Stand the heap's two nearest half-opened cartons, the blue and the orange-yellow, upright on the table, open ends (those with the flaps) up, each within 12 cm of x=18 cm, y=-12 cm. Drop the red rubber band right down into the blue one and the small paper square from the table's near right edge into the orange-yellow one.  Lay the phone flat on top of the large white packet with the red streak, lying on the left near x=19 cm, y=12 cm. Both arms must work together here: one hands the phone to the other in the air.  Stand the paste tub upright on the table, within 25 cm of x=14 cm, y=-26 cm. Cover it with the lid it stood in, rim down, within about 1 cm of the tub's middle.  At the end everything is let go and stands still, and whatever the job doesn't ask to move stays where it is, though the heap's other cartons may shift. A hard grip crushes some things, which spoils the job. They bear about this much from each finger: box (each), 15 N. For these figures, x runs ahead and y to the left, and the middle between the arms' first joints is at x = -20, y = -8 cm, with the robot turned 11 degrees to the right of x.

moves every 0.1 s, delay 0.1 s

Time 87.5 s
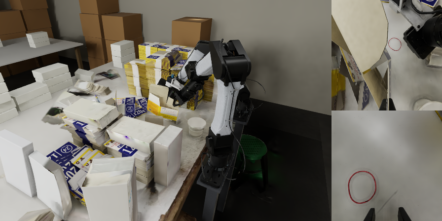C531 R486667506454589494488501599028 L508628473449581530560508579002

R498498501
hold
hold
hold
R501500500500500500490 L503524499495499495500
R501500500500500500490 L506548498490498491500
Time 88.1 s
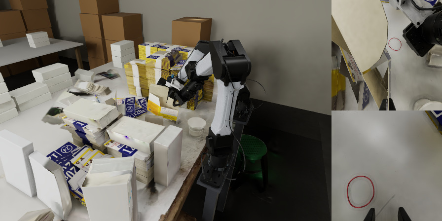C531 R485667507453588494488500599023 L508628473449581530560508579002

R496507494500492500494 L509566497486497488500
R492514487500484500500 L511568499487496487500
R489520482499478499500 L509548503494496490500
R490525478499474498500 L505531508501497494500
R498523480498479498500 L503517509504498496500
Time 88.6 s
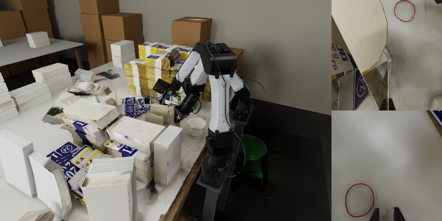C531 R481670505452587489475499597018 L511653470458590510560518578002

R504520485498486497500 L502514508505498497500
R508517489498491497500 L503515503503498497500
R508516492498494498500 L503516500502498498500
R507516493498496498500 L504513498
R506516494498496498500 L504511496
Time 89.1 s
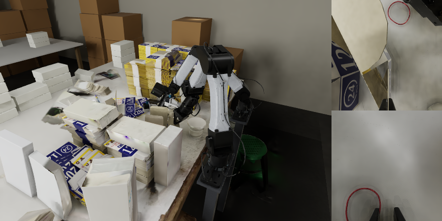C531 R481674503454588485466499594018 L510656473458590514559515579002

R507515494498497498500 L504508496
R507513494498497498500 L504507495
R506510494497497499500 L505508494499499497500
R506509494497497498500 L505508494499499497500
R507509494497497498500 L504506495
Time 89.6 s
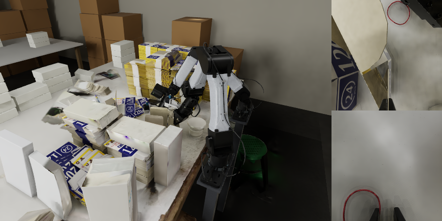C531 R481676502454587484465499594018 L511657473459590514559514580002

R507509495498497498500 L503504497
R506506496 L502502499
R504504498
R503502499
R502502500
